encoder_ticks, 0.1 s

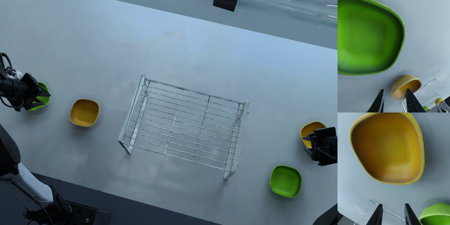R joints -18 110 81 -54 -21 48, 382 -372 76, 23 32 -92, -87 -36 -34, 32. L joints 37 111 84 -65 24 -21, 321 464 85, 21 -35 -91, 80 -47 37, 32. Camera 59 -15 1057, 31 8 -95, 25 -97 0
1842,3295,2972,1430,1804,2595,32,2466,3307,3000,1303,2324,1811,32

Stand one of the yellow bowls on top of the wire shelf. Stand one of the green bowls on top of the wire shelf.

1810,3241,2913,1522,1855,2489,33,2536,3266,2955,1384,2304,1962,33
